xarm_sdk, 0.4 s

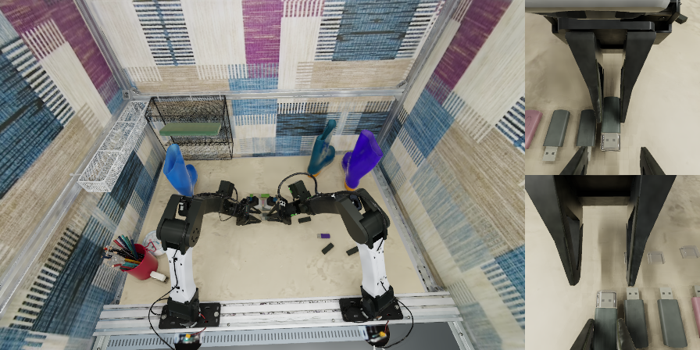R 355 19 30, 1 82 -57, 100 -3 -2, 18. L 354 69 42, -2 -85 -52, -100 1 1, 40. Camera -120 53 896, 64 -1 -77, -3 -100 -1
right.set_servo_cartesian([354.8, 19.1, 29.8, -177.8, -55.3, 86.8])
right.set_gripper_position(162)
left.set_servo_cartesian([353.7, 68.8, 42.5, 178.8, -58.7, -89.7])
left.set_gripper_position(367)

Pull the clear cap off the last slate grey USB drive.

right.set_servo_cartesian([352.6, 21.6, 30.7, -177.8, -56.3, 87.7])
right.set_gripper_position(25)
left.set_servo_cartesian([352.8, 66.4, 29.4, 178.3, -56.7, -88.3])
left.set_gripper_position(371)
